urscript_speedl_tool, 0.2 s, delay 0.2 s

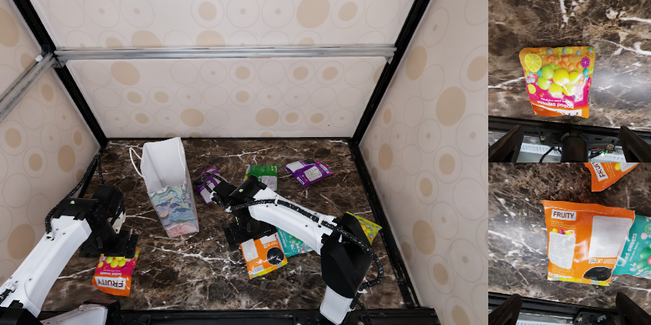R 25 763 340, 9 99 3, 92 -10 37, 94. L -369 759 294, -10 99 0, 99 10 2, 93. Camera 884, 0 77 64, 100 0 0

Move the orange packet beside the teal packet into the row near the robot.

speedl(in_tool([0.006, 0.004, 0.119, 0.01, 0.01, 0.17]), a=5) # right
rq_move(0) # right
speedl(in_tool([0.019, -0.017, -0.018, -0.07, 0.26, -0.41]), a=5) # left
rq_move(15) # left
